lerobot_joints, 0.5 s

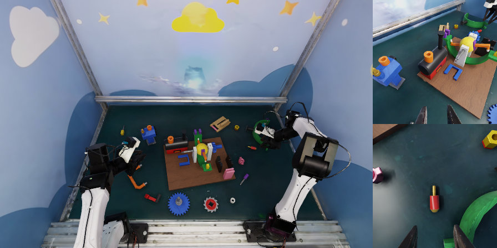R joints -20 120 93 -63 -30 -88, 405 -367 74, 19 46 -87, 92 -38 0, 41. L joints 14 47 36 -29 48 30, 257 234 209, 67 -61 -42, -67 -74 0, 23. Camera -132 60 879, 64 -2 -77, -1 -100 2
{"right_j1.pos": -20.0, "right_j2.pos": 120.2, "right_j3.pos": 93.0, "right_j4.pos": -62.9, "right_j5.pos": -29.8, "right_j6.pos": -87.8, "right_grip.pos": 43, "left_j1.pos": 13.8, "left_j2.pos": 47.3, "left_j3.pos": 36.5, "left_j4.pos": -28.6, "left_j5.pos": 48.2, "left_j6.pos": 30.5, "left_grip.pos": 24}

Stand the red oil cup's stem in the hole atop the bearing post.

{"right_j1.pos": -18.0, "right_j2.pos": 122.0, "right_j3.pos": 87.8, "right_j4.pos": -53.2, "right_j5.pos": -29.6, "right_j6.pos": -86.4, "right_grip.pos": 44, "left_j1.pos": 13.8, "left_j2.pos": 47.3, "left_j3.pos": 36.5, "left_j4.pos": -28.6, "left_j5.pos": 48.2, "left_j6.pos": 30.5, "left_grip.pos": 24}
